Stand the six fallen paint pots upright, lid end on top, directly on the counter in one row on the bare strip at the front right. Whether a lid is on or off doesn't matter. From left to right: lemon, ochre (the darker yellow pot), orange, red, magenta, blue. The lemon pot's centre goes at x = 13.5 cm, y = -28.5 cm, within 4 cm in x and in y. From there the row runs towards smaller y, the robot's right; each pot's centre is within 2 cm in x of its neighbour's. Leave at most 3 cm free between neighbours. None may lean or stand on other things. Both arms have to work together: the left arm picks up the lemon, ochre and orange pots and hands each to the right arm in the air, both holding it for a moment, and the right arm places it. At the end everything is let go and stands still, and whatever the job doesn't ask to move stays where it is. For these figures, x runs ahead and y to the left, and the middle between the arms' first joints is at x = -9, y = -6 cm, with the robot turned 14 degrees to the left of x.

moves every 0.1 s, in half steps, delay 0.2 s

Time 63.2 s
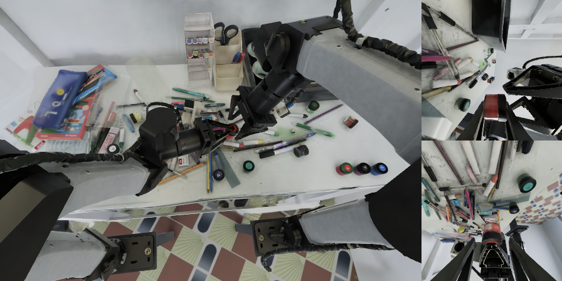C566 R522614308455588485532500405055 L518611307591524533520403513030

R500512497
R503512492
R505512491
R504510488
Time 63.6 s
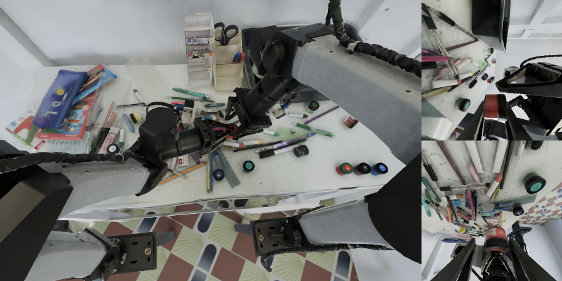C566 R520615309454588487531502405055 L518611307591523533520403513030

R504510488
R505506491
R502502497
R501498498
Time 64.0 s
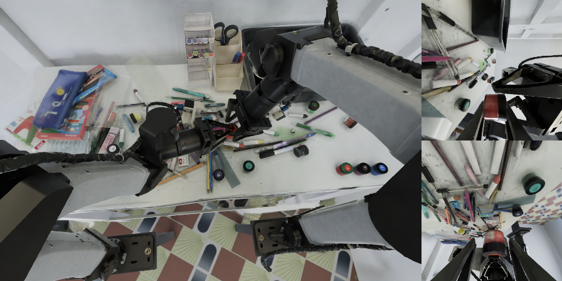C566 R521617308455588486531500405055 L518611307591523533520403513030

hold
R501498498500502500460
R500496500500502500460
R500496500502500501464
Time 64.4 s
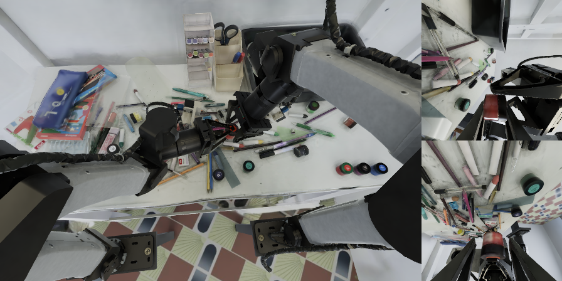C566 R521617307455588486531500405036 L518611307591523533520403513030

R502496501502500501468
R502496501502500501468
R500498500502500501468
R500498500
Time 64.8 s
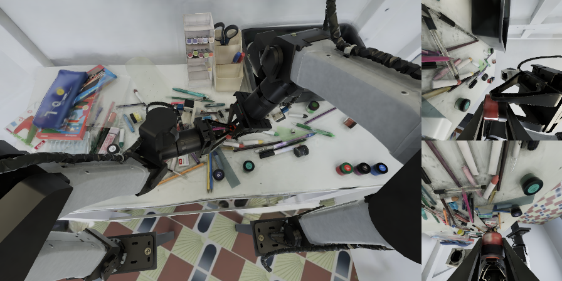C566 R521617307455588486530500405032 L518611307591523533520403512030

hold
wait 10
R498498499500500500504 L498502499497500500518
R497498500 L498502499497500500518
R500500500 L500502500499500502512
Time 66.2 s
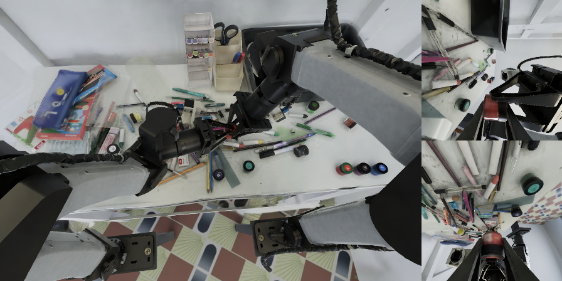C566 R521617307455588486530501405032 L518611307591524533521403512035

R502502501
R502504501 L500496500
R502504501 L502494501
R503504502 L496492499
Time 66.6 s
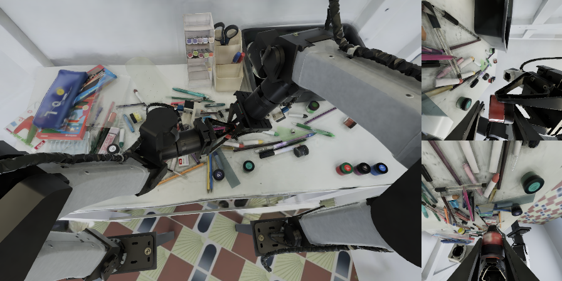C566 R521617307454588486530501405033 L518612306591525533521403514046

R503504502 L490490497
R515502507 L466488488
R527502511 L446488478502500504500
R558502513500504497500 L424498473505496517500
R586502514501508496500 L421506468506494528500
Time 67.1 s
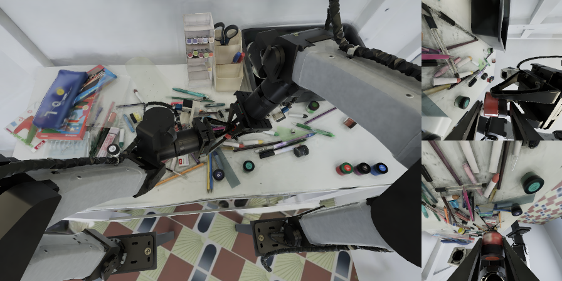C566 R522616308454588487530501405033 L515609305591524534520403513046

R614508498502516491500 L422524466508496547500
R627514478504522488500 L423546465505496565500
R636520454504528485500 L418564468501498582500
R638520448505532484500 L411566471501500592500
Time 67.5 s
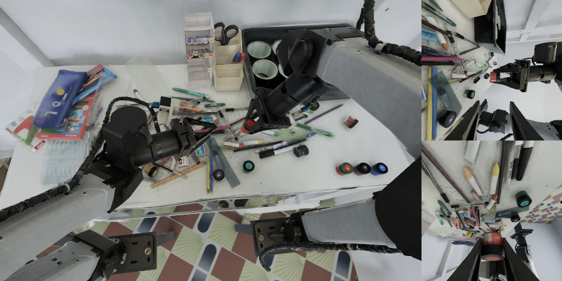C566 R535617310454588492520502402033 L505604302587530540530405506046

R638524448504534482500 L400566469498510603500
R637526450501534483500 L390570459493518609500
R637528450498532483500 L385568452486532611500
R637528450496532482500 L383566445482542610500
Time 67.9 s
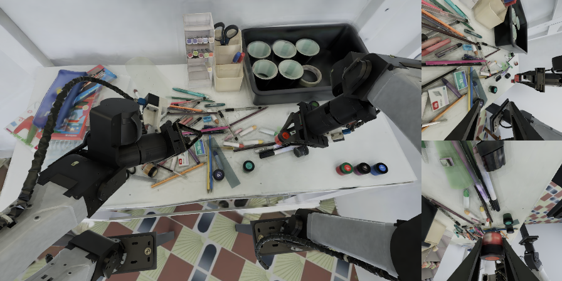C566 R559620302459591505496503400033 L495607300570558542564423501046

R635528449494530482500 L384564444474552607500
R633530447494528482500 L385560439468560602500
R613540454494522485500 L388552439464566594500
R597552462491516488500 L391542442460570586500
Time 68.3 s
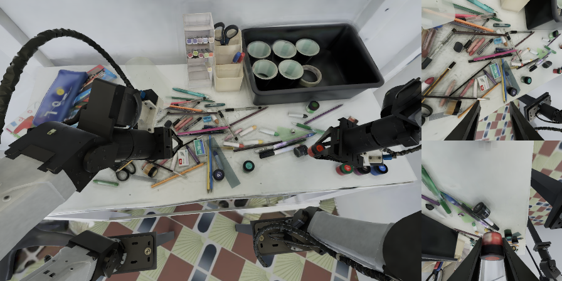C566 R584623293468594514469504405033 L480612295536590526593467486046

R560564476493506492500 L406544448460564570500
R536572487495500493500 L419546454464556555500
R516562492497498495500 L440544463473538537500
R514546498499498494500 L460536473480524525500
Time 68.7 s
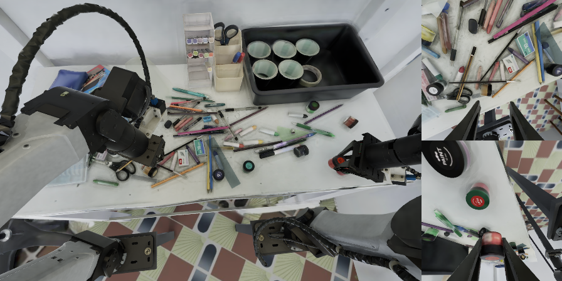C566 R596631288472595514460501409033 L469619291508600506592495460046

R514528501501496493500 L473526479486514517500
R510518500499496494500 L479524478487508513500
R508514496 L481518479487504510500
R505512494 L485516480488504509500
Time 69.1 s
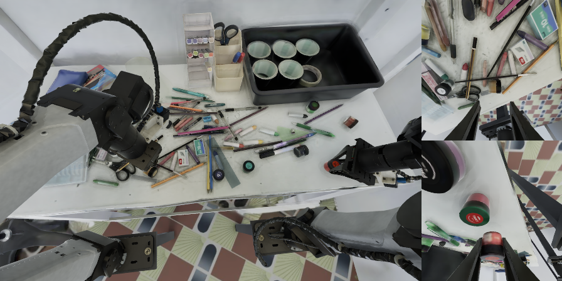C566 R597636288474595515460504408033 L466621290501600502588500452046

R503512492 L486516482489502507500
R502512491 L486516482489502507500
R501510493 L488514483489502507500
R499506494 L490508487491500505500
